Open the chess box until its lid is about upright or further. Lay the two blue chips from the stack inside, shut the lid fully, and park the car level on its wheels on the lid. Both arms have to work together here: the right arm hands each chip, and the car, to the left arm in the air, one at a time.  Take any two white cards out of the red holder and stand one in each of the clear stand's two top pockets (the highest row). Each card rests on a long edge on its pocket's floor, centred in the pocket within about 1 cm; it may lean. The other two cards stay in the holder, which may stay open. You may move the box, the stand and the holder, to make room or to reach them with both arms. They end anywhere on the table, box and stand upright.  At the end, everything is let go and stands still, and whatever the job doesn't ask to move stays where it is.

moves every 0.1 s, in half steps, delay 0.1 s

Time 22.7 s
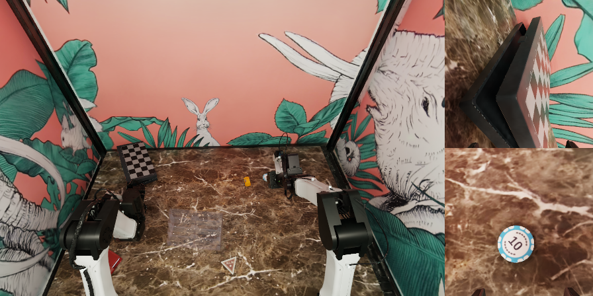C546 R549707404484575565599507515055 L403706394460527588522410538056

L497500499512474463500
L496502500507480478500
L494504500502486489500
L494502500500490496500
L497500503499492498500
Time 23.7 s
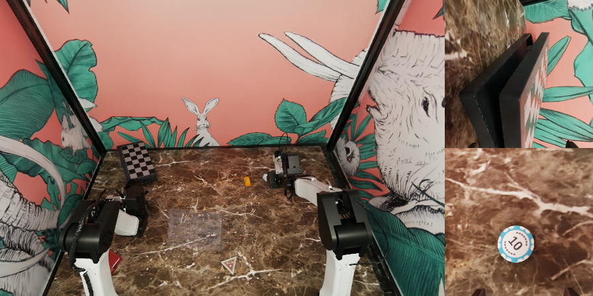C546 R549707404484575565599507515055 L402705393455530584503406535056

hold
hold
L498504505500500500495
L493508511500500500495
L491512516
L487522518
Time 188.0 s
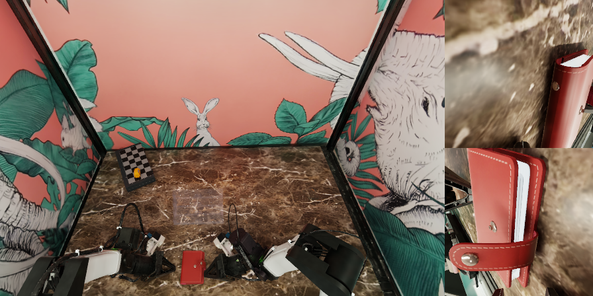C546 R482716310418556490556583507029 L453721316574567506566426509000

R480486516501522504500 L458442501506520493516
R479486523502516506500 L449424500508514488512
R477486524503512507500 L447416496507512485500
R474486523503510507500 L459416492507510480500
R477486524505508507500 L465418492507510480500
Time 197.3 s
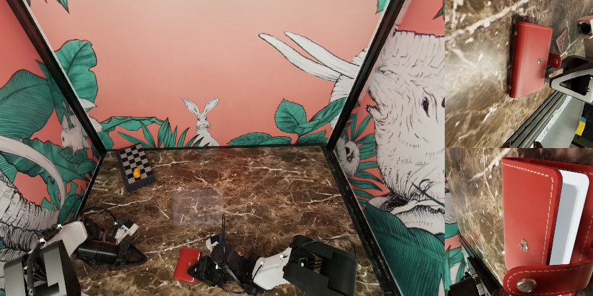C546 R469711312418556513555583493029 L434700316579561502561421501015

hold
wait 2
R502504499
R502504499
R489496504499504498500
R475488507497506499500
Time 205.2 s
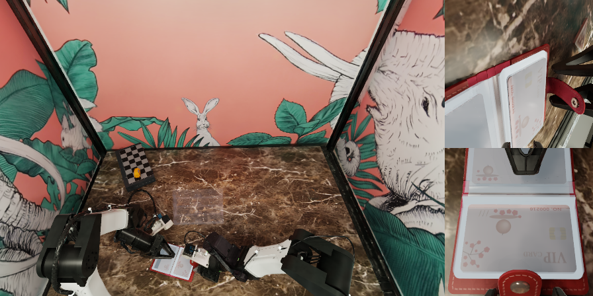C546 R472717318432571518524498597039 L453715324575563480560422483015

L514510497496496495500
L511504496496496495500
R502502499500500500473 L509502495496496495500
R502502499499500498473 L508502493496496495500
R502502499499500498485 L508502493496498495500
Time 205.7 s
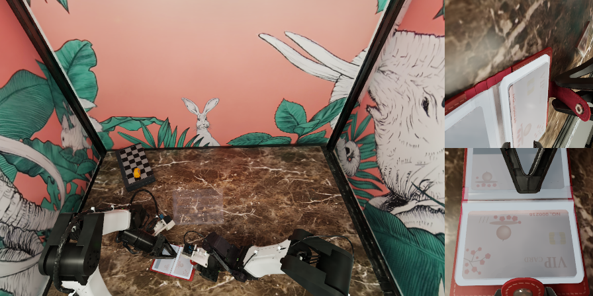C546 R471717318432571519524498597021 L454716324576562481560422483015

R502502499499500498491 L508502493494498496500
R502502499499500498491 L507500495
R502502499499500498491 L505500496
hold
hold
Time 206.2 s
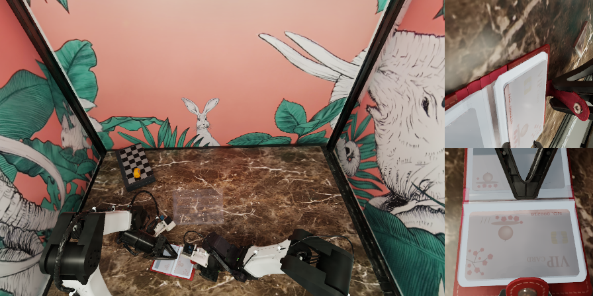C546 R471717318432571519524498597021 L455716323577561480559420485015

hold
hold
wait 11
L500506500504498509500
L502512499505496518500
L502516499507494523500
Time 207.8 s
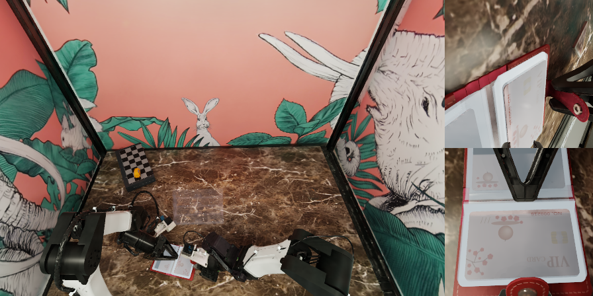C546 R471717318432571519524498597021 L456717322576561479560421487015

L499514509511492528500
L495512515513492523500
L494512517510494515500
L491510516508494510500
L492506514507496508500
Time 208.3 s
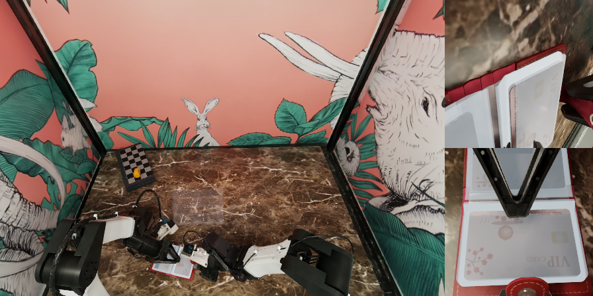C546 R471717318432571519524498597021 L457719322571569483567427486015

L497504508507498506500
L502504506505498507500
L504504505507500506500
L506504504507500506500
L506504504507500506500
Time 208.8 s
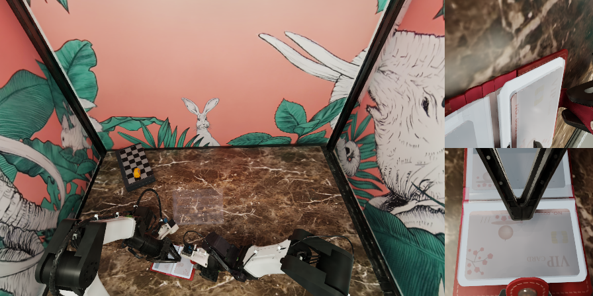C546 R471717318432571519524498597021 L457719322571569483568428487015

L508502503507500506500
L508504503507500506500
L508502503508502503500
L508502503507502502500
L507502502507502502500
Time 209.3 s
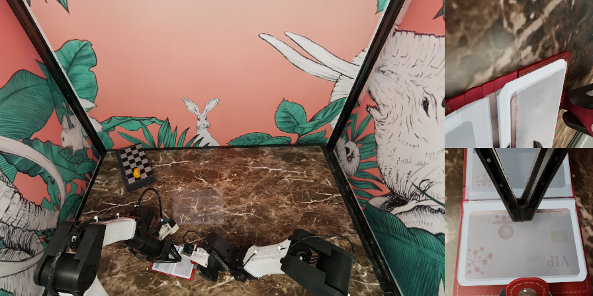C546 R471717318432571519524498597021 L458719322569571484570429488015

L507498502505502496500
L505496502505502490500
L505492502503502486500
L506488504503502480500
L506486504502502478500
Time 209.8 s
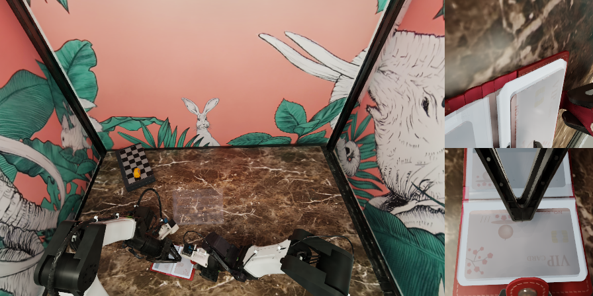C546 R471717318432571519524498597021 L458719322571569484568427488015

L508482503502502476500
L508482503501502480500
L508484503501502485500
L508484503502502489500
L508484503503502490500
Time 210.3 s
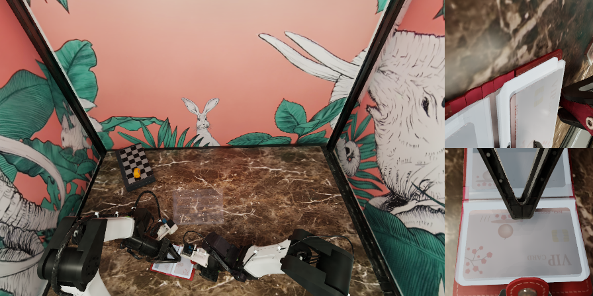C546 R471717318432571519524498597021 L457719322575564483563423488015

L508484503501500491500
L506484504501500491500
L506484504501500491500
L506486504501500491500
L506490504
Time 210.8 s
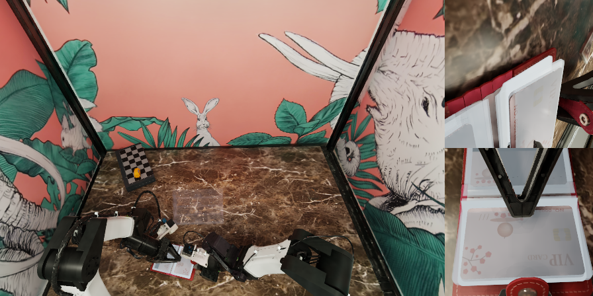C546 R472717318433572519524498597021 L458717322577562483561422488015

L504494505
L503498503
L503498503
L501500504
L501500504
L501500504
L501500504
L501500504
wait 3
L501506504504500509500
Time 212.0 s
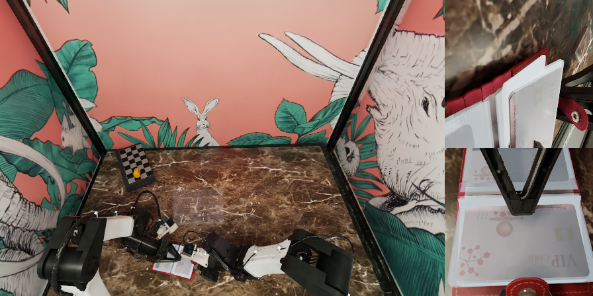C546 R472717318433572519525498597021 L458717322578561483560421488015

L501510504506500517500
L501514504507500523500
L501518502509500529500
L494516500507500525500
R501504497 L487512501505500519500
R501504497 L482510503503500514500
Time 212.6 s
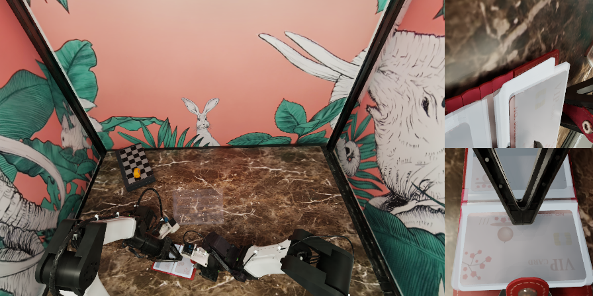C546 R471717318432571519525498597021 L459718322572567484566426487016

R501504497 L477510502503500514500
R501504497 L478508504505500513500
R501504497 L478508504505500513500
R501504497 L477508502503500514500
R501502497 L479508501503500514500
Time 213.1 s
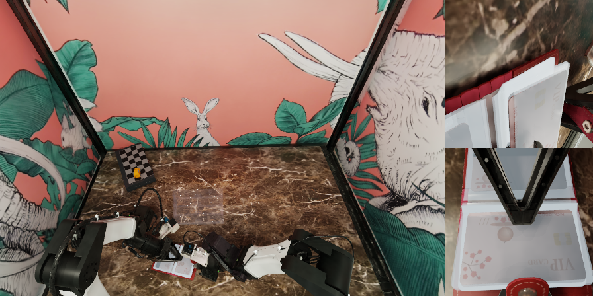C546 R471717318432571519525498597021 L459718322572567484566426485016

R502504499 L480508503503498514500
R501504497 L480508503503498514500
R501502497 L480508503503498514500
R501502497 L479508501502498512500
R501504497 L481508501502500512500
R501504497 L484510497501500513500
R502504499 L490508495499502509500
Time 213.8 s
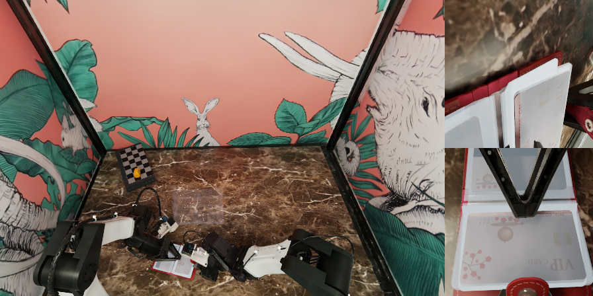C546 R471717318432571519525498597021 L457718323571569486568428485016

R504504499 L492506497498500507500
R504504499 L497504497
R504504499
R504504499
R504504499
